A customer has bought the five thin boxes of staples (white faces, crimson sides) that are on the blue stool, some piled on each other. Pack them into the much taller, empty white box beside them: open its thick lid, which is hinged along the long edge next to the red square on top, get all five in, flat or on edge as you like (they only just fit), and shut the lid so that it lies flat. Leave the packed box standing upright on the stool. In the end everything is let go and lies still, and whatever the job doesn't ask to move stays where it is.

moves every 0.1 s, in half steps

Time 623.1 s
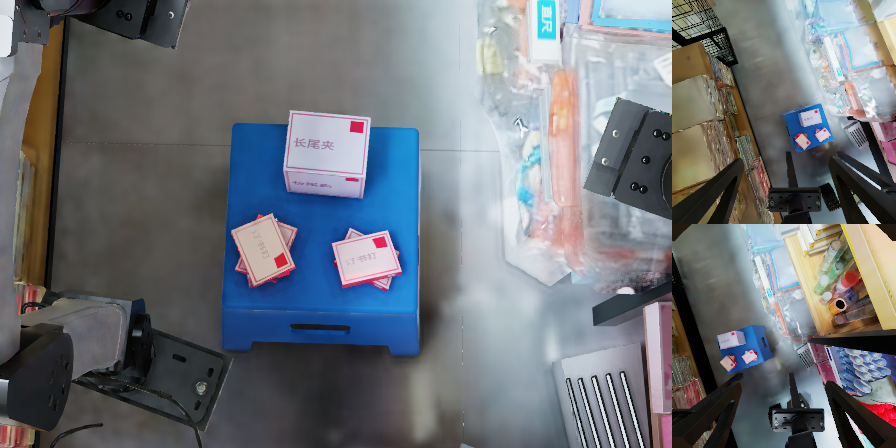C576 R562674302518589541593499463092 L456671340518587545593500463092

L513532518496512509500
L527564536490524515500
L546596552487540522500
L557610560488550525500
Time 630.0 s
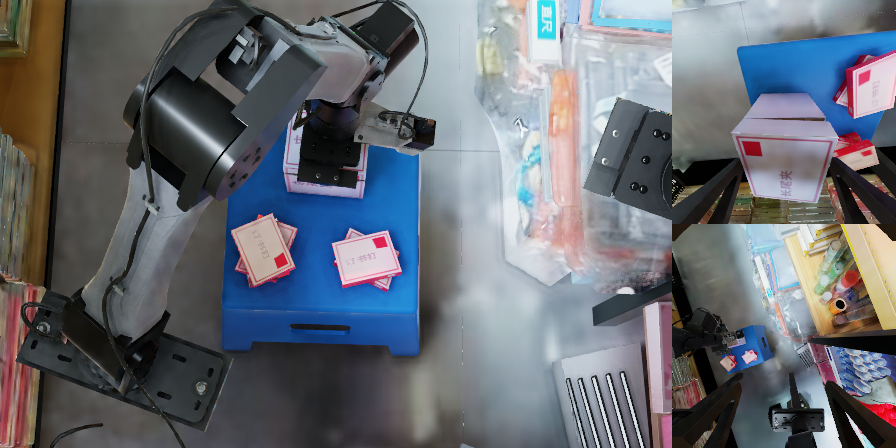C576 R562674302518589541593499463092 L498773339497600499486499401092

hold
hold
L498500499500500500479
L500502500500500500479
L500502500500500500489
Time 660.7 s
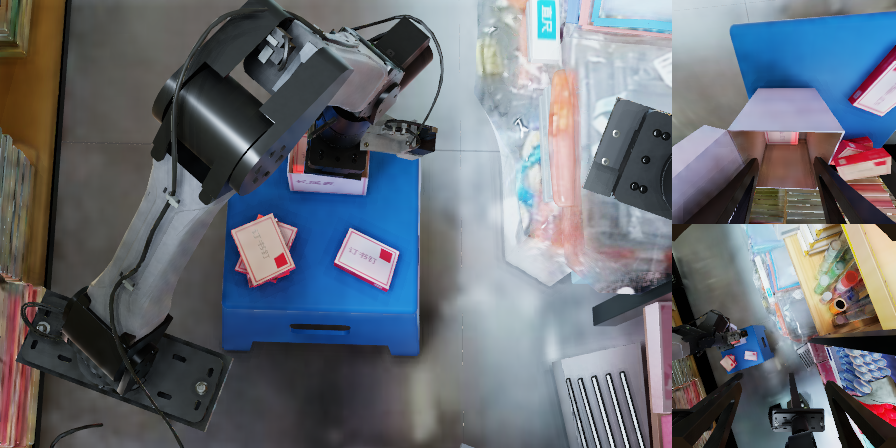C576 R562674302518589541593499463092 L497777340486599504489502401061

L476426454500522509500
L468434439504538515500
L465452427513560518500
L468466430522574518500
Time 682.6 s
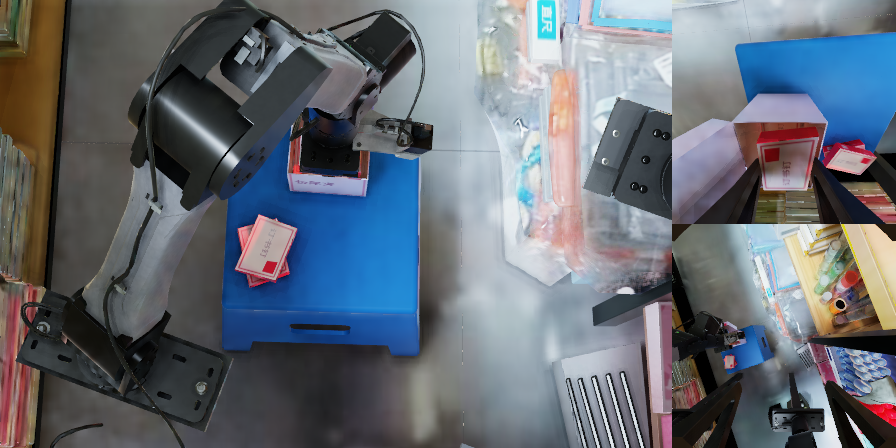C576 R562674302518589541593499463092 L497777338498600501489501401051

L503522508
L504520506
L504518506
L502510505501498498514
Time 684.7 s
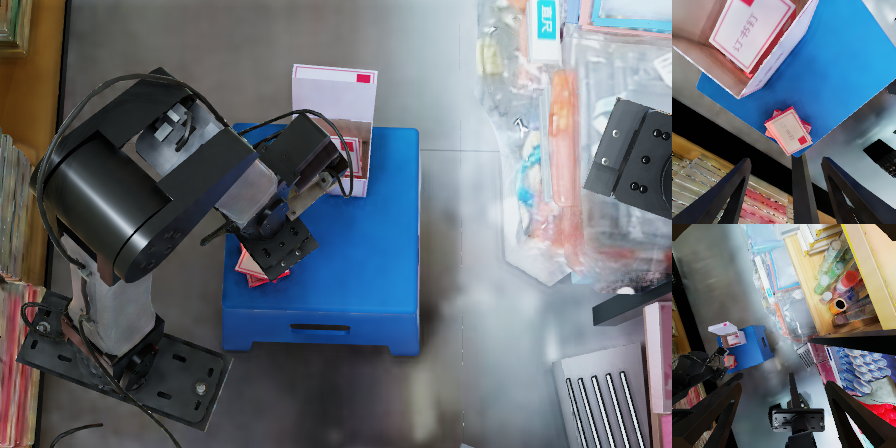C576 R562674302518589541593499463092 L476774311503600508564504423077

L489516486523404471500
L495524493521414477500
L513526518520438478500
L524528532518456482500
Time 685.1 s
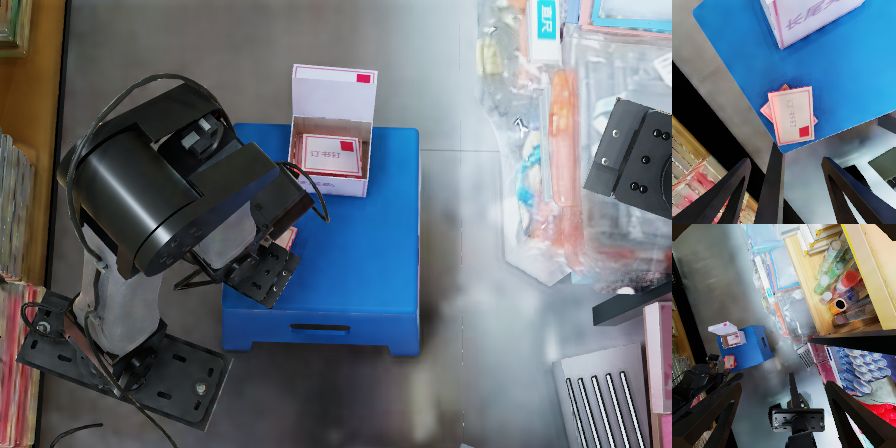C576 R562674302518589541593499463092 L470780304503599513587504450077

L539522548519472480500
L542518550518484482500
L539506546517490484500
L537498543515492487500
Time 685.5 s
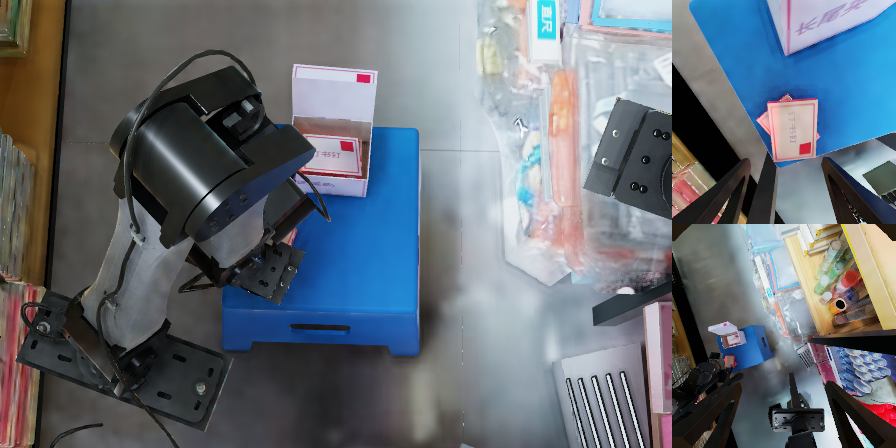C576 R562674302518589541593499463092 L472784306505598517589503455077

L533492537512492488500
L525492530511492492500
L521492526508492493500
L517494524508492493500
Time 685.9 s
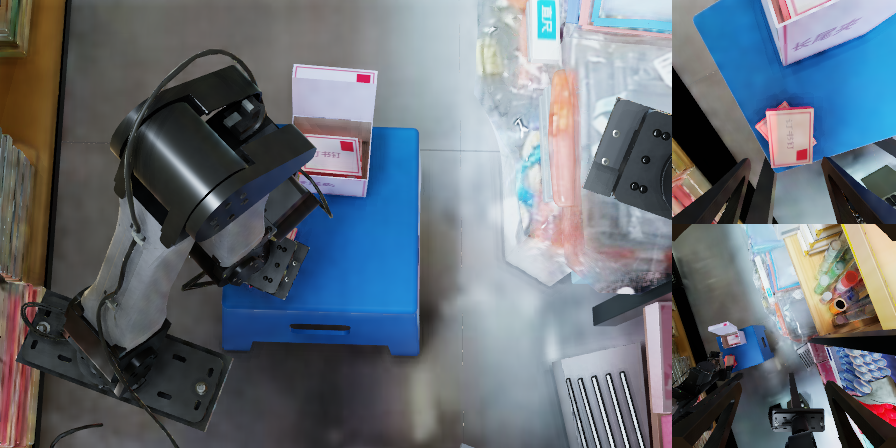C576 R562674302518589541593499463092 L473784307507598518590502456077

L519494525508494493500
L518494522508494493500
L518494522507494495500
L516494521507494495500
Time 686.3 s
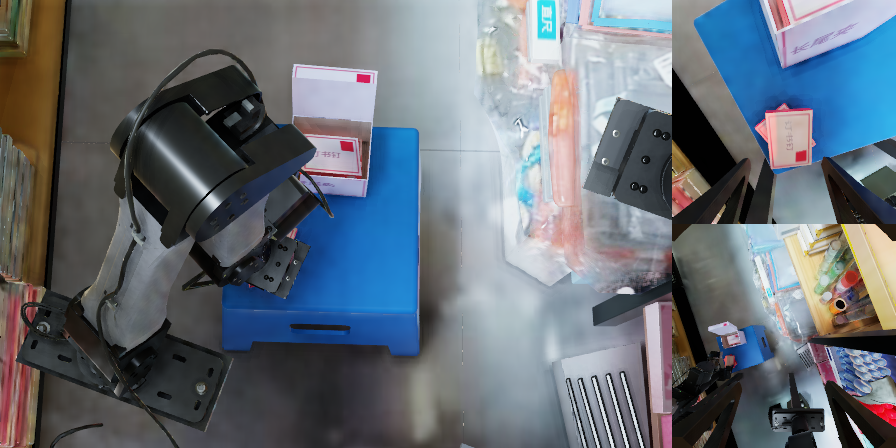C576 R562674302518589541593499463092 L474784307507598519590502456077

L514494521507494495500
L514494521507494495500
L516494521507494495500
L514494521507494495500
L514494521507494495500
L514494521507494495500
L514494521507494495500
L514494521507494495500
L515494519506494496500
L513496515504496496500
L510496512
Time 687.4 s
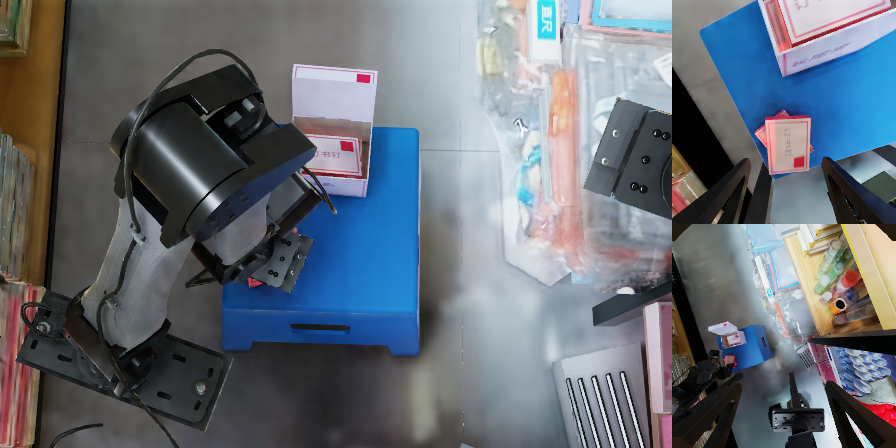C576 R562674302518589541593499463092 L475784309508597521591501458077

L505496507
L504498504
L504498504
L505498503
L505498503
L505498503
L504498504
L504498504
L504498504
L505498503
L505498503
L505506503
L505516503504500497500
L506528505505500494500
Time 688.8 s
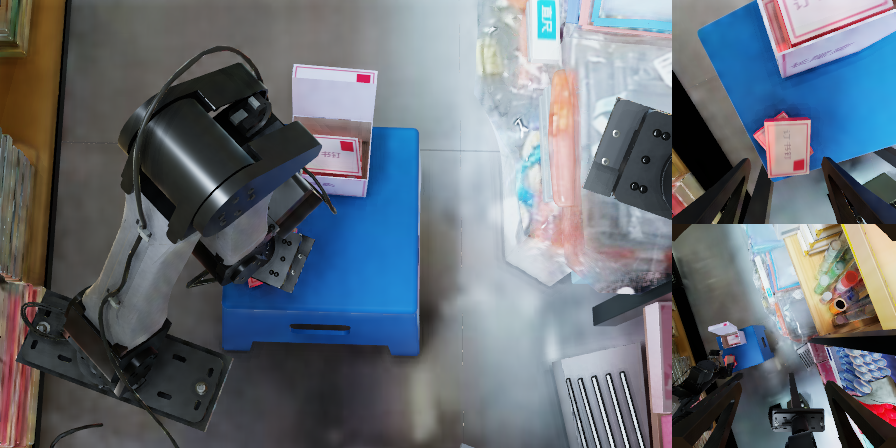C576 R562674302518589541593499463092 L475785309509597521591501458077

L508534506506500492500
L513530511510500489500
L516524512510500489500
L519512516510500489463
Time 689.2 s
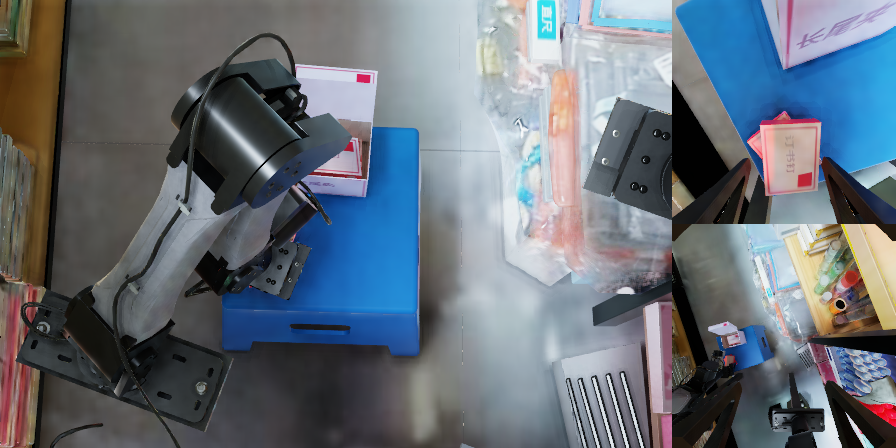C576 R562674302518589541593499463092 L474791308510597522591500458069

L517502515509500491463
L513498513506500492480
L511498510505500494487
L504500504502500496487
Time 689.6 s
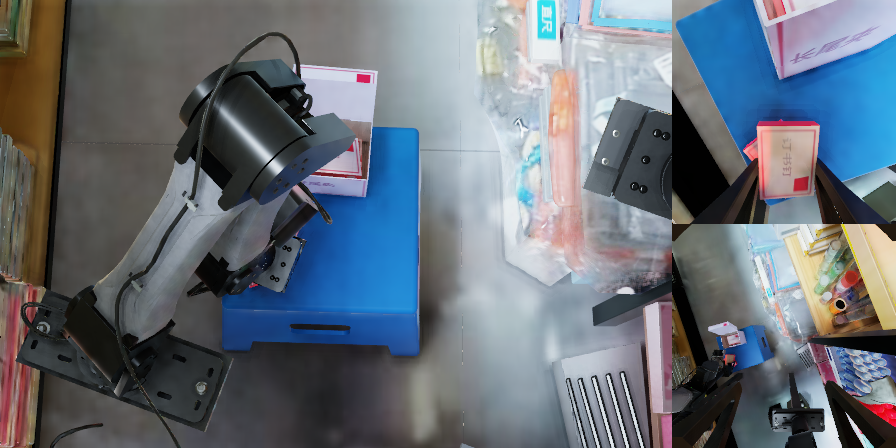C576 R562674302518589541593499463092 L476791310513596525591499458054

L504500502501502498487
L499480502500504500490
L499460502499508502490
L504432497498522499490
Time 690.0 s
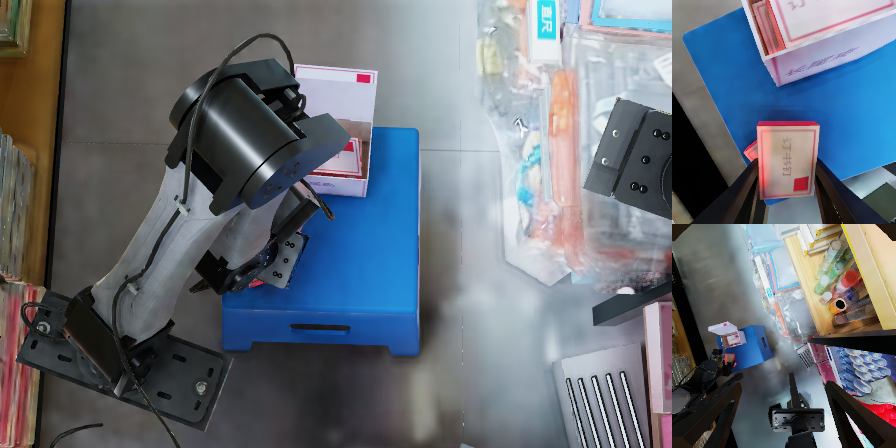C576 R562674302518589541593499463092 L477790311514595526591498458054

L504414487495536497490
L505406489495558502490
L513404497495578506490
L521416511495592511490
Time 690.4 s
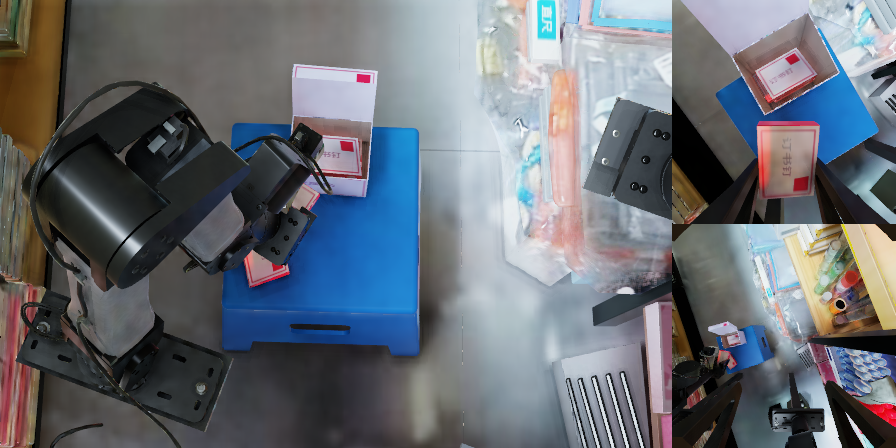C576 R562674302518589541593499463092 L482770318525592531579499438054

L533426523495602511490
L538458523488608514490
L537480520483612516490
L547492528485612513490
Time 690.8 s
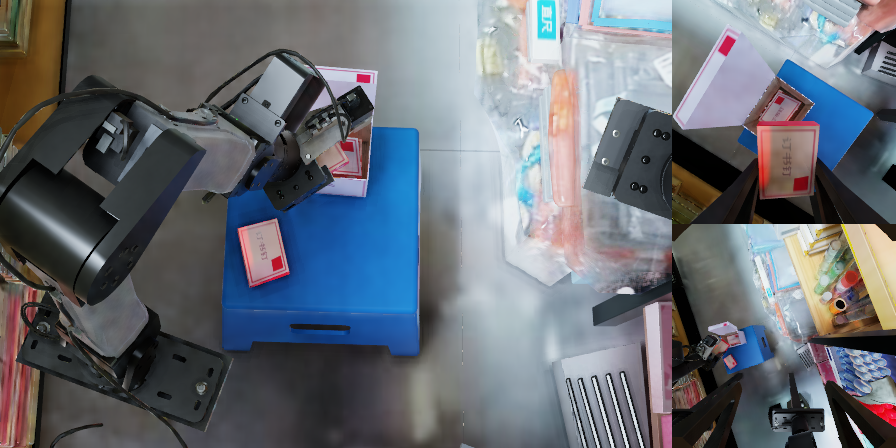C576 R562674302518589541593499463092 L490761332530593520543506410054

L551498532487612509490
L547504523488598505490
L539508515488584501490
L518528491487560503490
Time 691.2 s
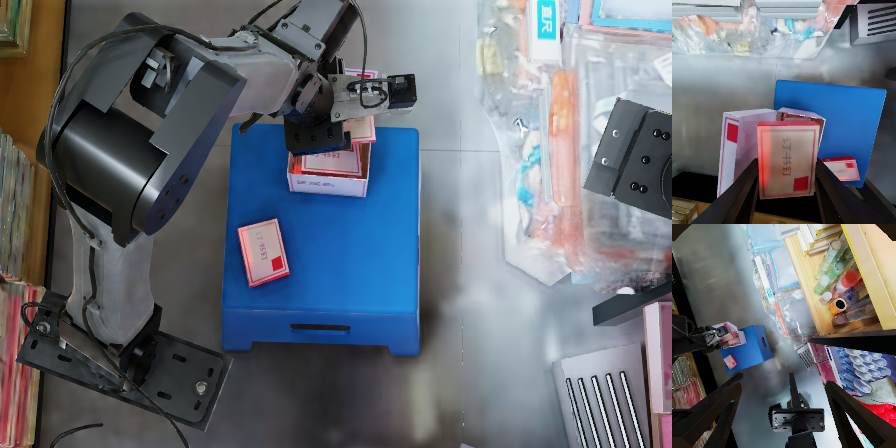C576 R562674302518589541593499463092 L499762343531595509502509400054

L502542479487540503490
L493546470489522504490
L493542474492512503490
L495526482496508500490
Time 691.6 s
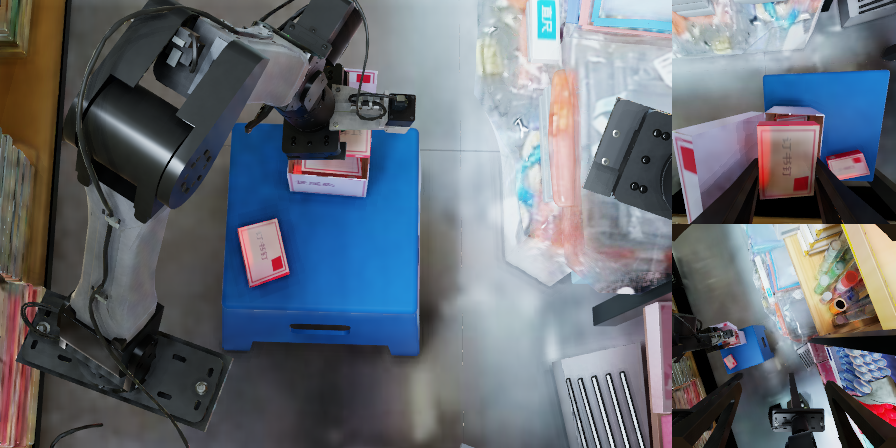C576 R562674302518589541593499463092 L498769341528596503492505400054

L499516484496506498490
L498510486496506498490
L498508486496506498490
L497508483496506500490
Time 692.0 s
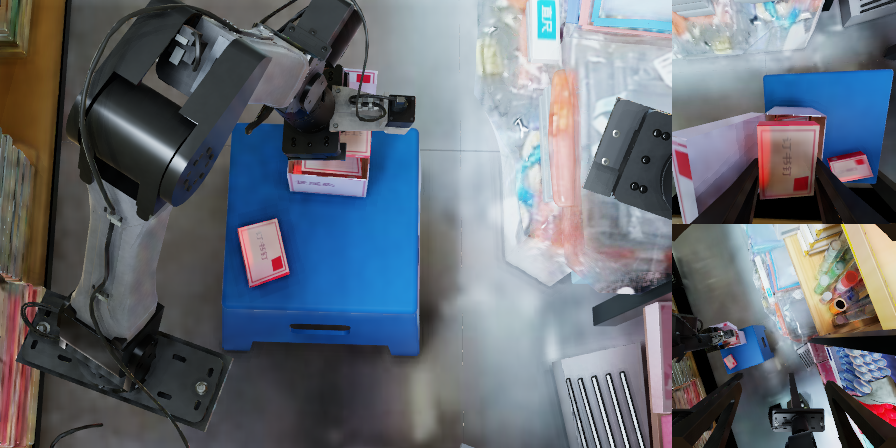C576 R562674302518589541593499463092 L498769342528596504491506401054

L497510483496506500490
L495510482494506499490
L495510482494506499490
L496508480494506499490
L498508481494506499490
L498508481494506499490
L498508481494506499490
L498508481494506499490
L493512483493502501490
L487516485492498503490
L487522482492498503490
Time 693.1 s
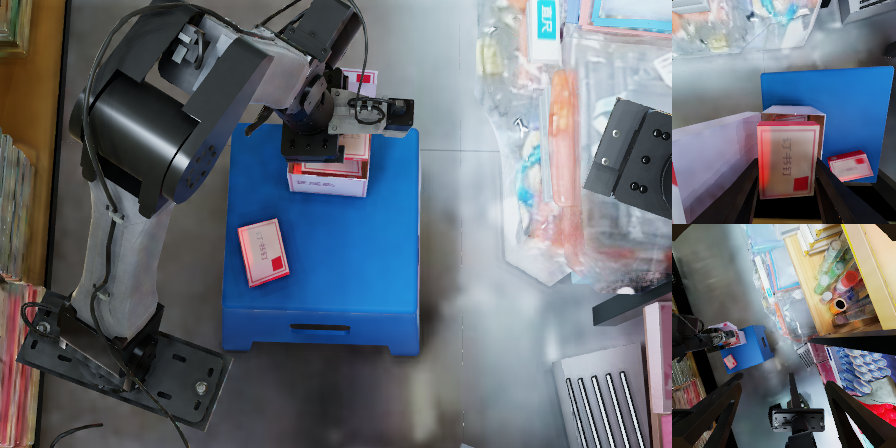C576 R562674302518589541593499463092 L498771341527596502491505401054

L487526482489498504490
L486528484491498504490
L488528488492496503490
L493524492
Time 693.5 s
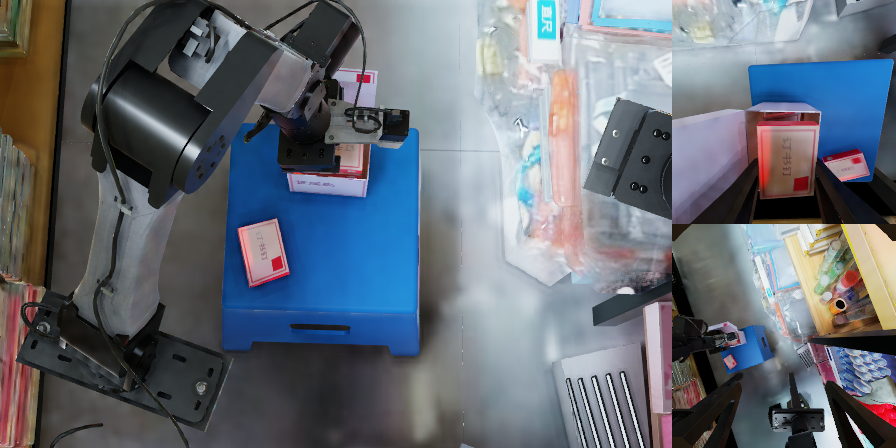C576 R562674302518589541593499463092 L496775338525597499491501400054

L497524496
L497522496
L497520496
L497514496498498499514
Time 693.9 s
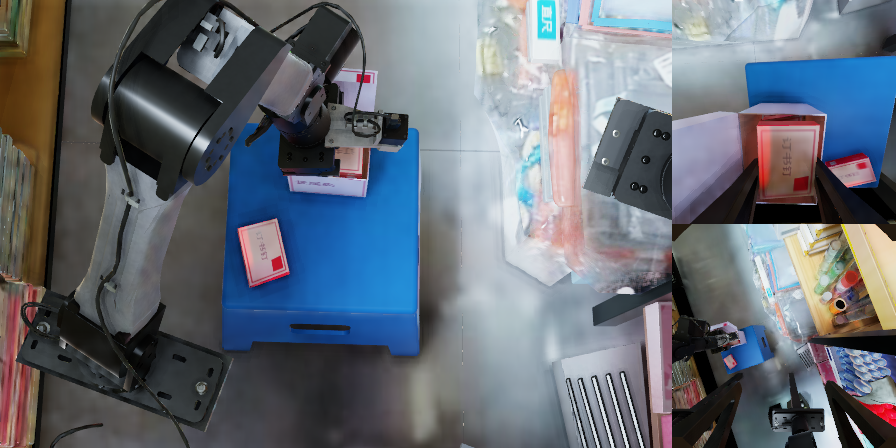C576 R562674302518589541593499463092 L496778338525597499491501400054

L496510496496498498505
L496506496
L494506490493498501500
L492482489493498501500
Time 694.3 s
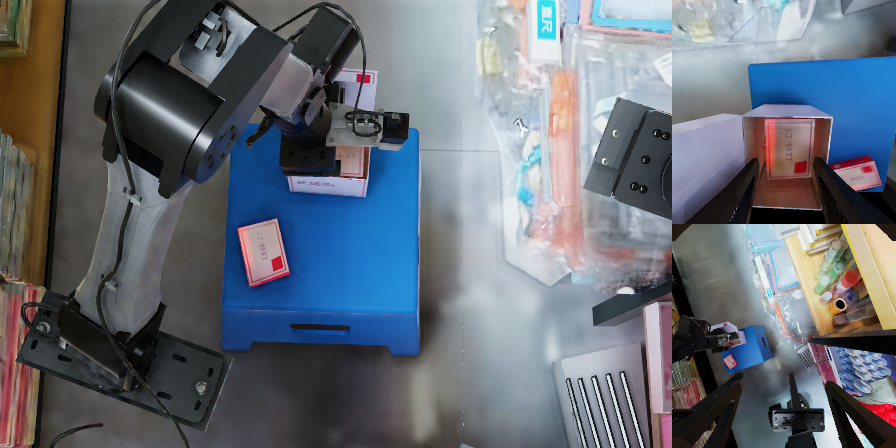C576 R562674302518589541593499463092 L497778339525597500491503400059

L493460487493498501500
L482452469491506504505
L473444451492514507505
L461448434496530513500
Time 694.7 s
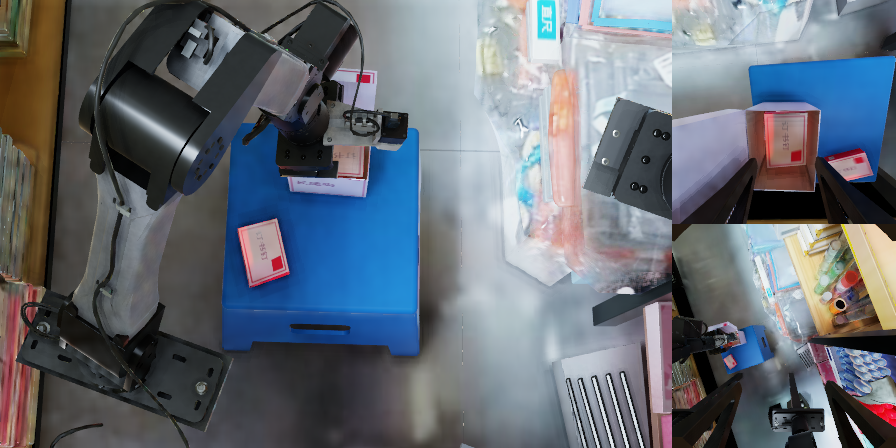C576 R562674302518589541593499463092 L495774337525597500488503401063

L451458422499544520500
L448470425511564523500
L450478430522578524500
L442490429524586528500
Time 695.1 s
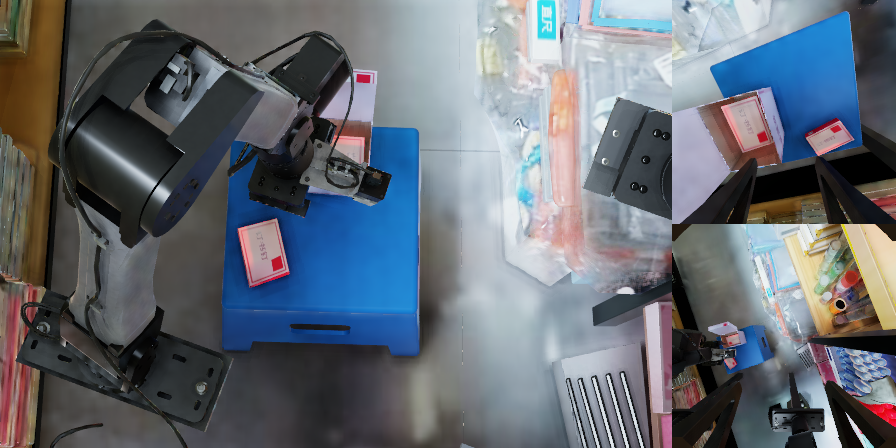C576 R562674302518589541593499463092 L488771325514599499459504409063

L440496432526590529500
L442506442527592527514
L447510449530594526514
L447524454527594527508
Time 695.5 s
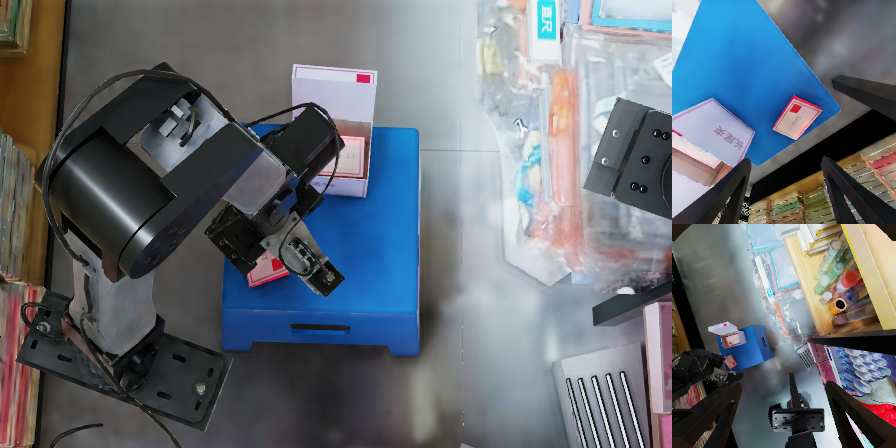C576 R562674302518589541593499463092 L478774311499600504422501437077

L445536457525592530500
L461542479523580525500
L472548493522568522500
L502544519521546508500
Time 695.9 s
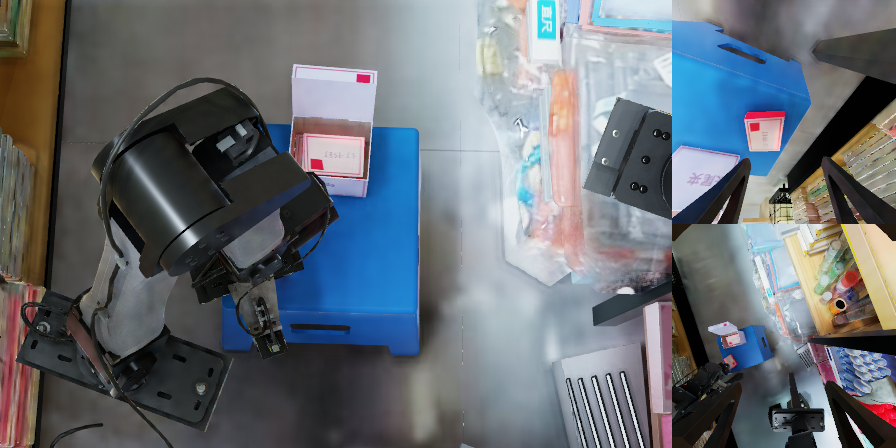C576 R562674302518589541593499463092 L471782303488598513404492472077

L526540533519528498500
L539532542518514491500
L546526543515506487500
L539514535512504488500
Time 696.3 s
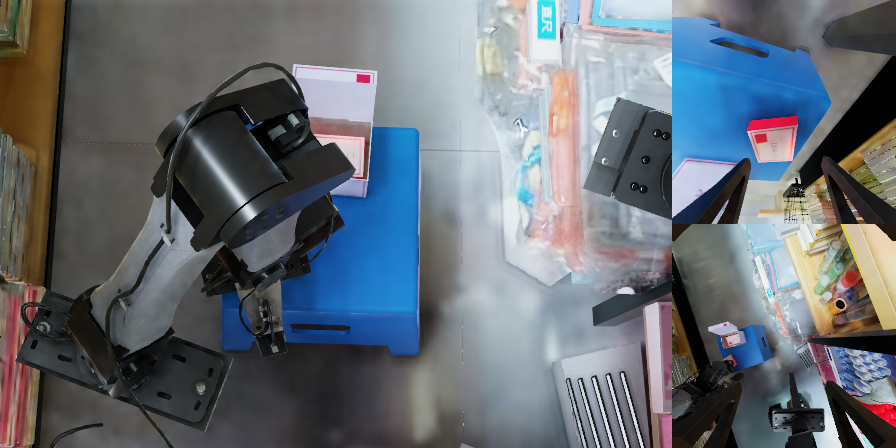C576 R562674302518589541593499463092 L475788307492598520402497479077

L524504523510502494500
L510500512
L504498506
L500500504
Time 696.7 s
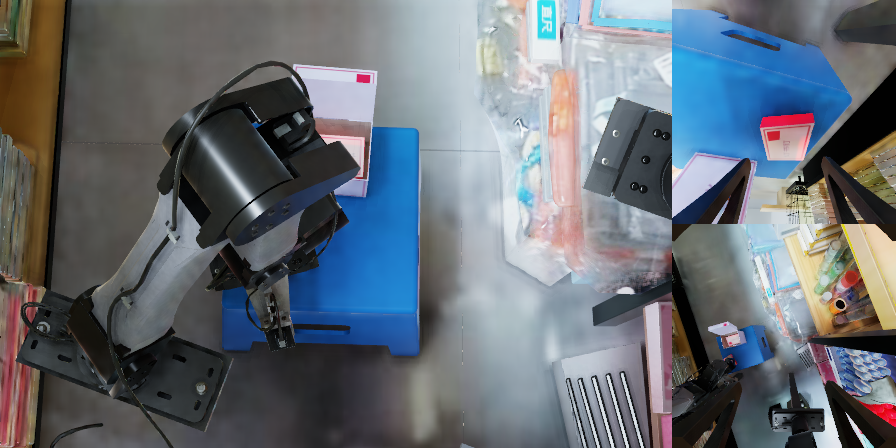C576 R562674302518589541593499463092 L477788308495597522402500479077

hold
hold
hold
hold
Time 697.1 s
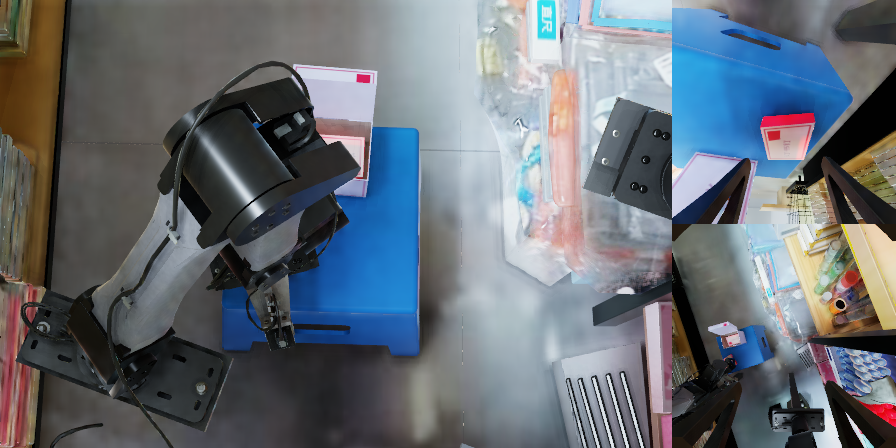C576 R562674302518589541593499463092 L477788308495597523402500479077

hold
hold
hold
L496500498
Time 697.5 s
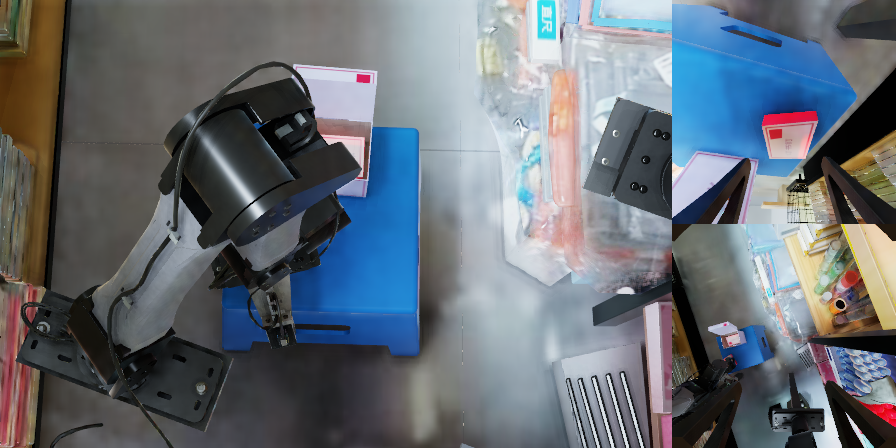C576 R562674302518589541593499463092 L478788309495597524402500480077

L496500496
L496500496
L492508494
L490518493
L489528495500498500500
L496534503503498495500
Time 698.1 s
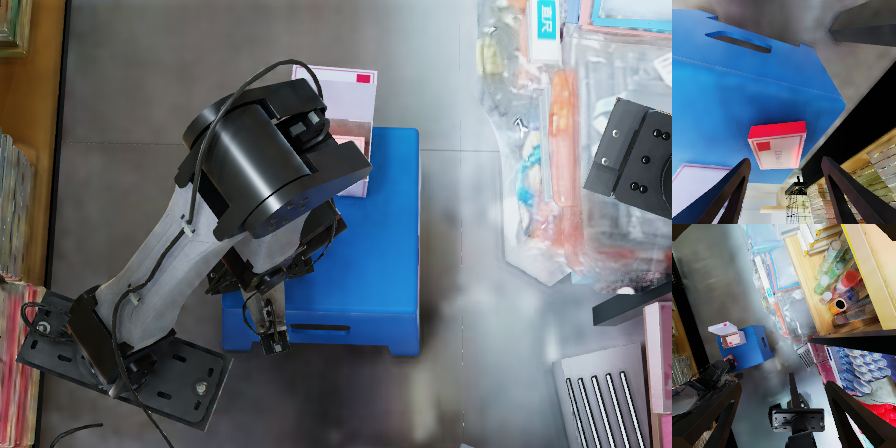C576 R562674302518589541593499463092 L475791307492597522402496480077

L507530508507498490500
L516526512509500487500
L523512516509500487500
L524502519509500487500
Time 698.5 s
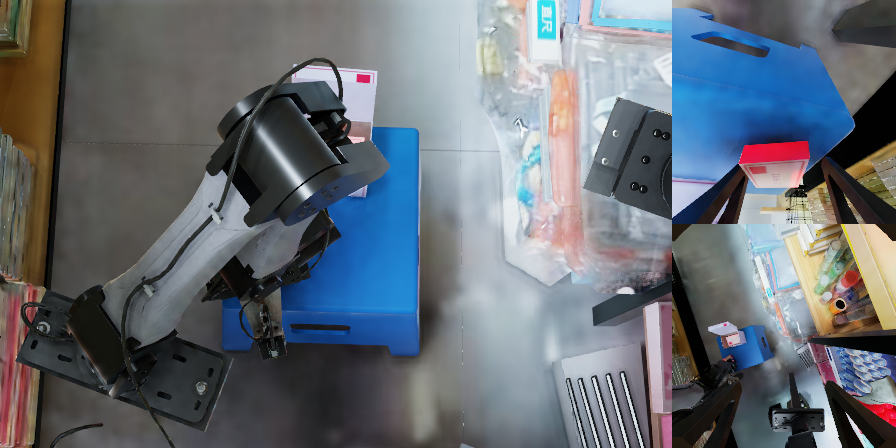C576 R562674302518589541593499463092 L474796307493597523402498480077

L522496518508500488500
L516498512504500491500
L513498509504500493500
L513498509504500493500
L513498509504500493500
L512498508504498493500
L512498508504498493500
L512498508504500493500
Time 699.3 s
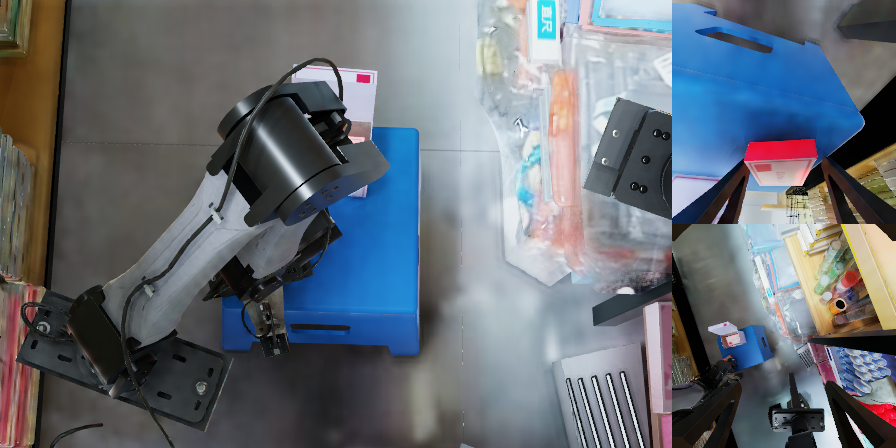C576 R562674302518589541593499463092 L475795308495597525402500480077

L510498507503500495500
L510498507501500494500
L511498505501500494500
L513498506502500492500
L513498506502500492500
L513498506502500492500
L511498505501500494500
L512498504
L509498504501500494500
L511498505501500494500
L516498508504500493500
L520498510506502492500
L522496513507500490500
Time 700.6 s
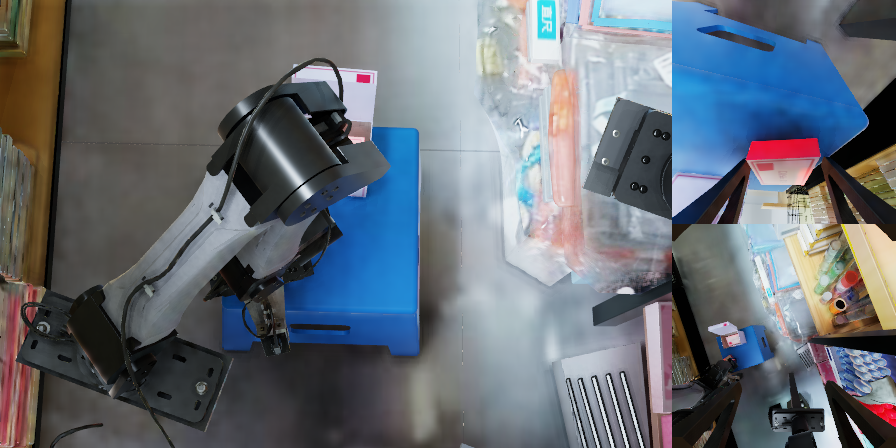C576 R562674302518589541593499463092 L476795308496597525402501480077

L522496513507500490500
L519498512504500491463
L517498511504500493463
L505500503500500496480
